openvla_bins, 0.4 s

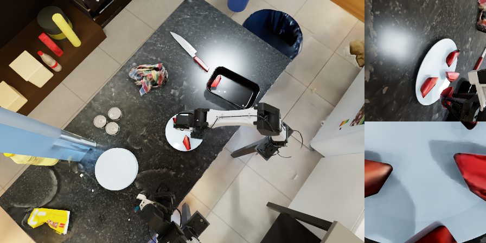R 77 47 1102, 3 23 97, 14 -96 23, 28. L -78 267 944, -6 -60 80, -7 -80 -60, 19. Camera 1143, 0 -23 -97

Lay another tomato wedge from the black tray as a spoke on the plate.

129 130 136 128 128 128 65 128 128 128 128 128 128 53
